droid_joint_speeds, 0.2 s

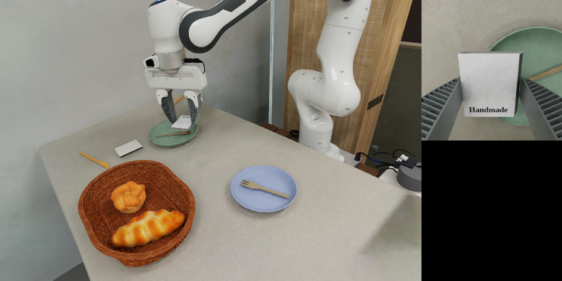R joints -12 -17 -23 -130 -7 114 -17, 372 -283 86, 1 1 -100, 51 -86 0, 72. Camera 745 412 514, -47 -69 -56, -78 62 -11

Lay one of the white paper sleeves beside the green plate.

[-0.08, 0.27, -0.13, 0.26, 0.08, 0.00, -0.01, 0.22]
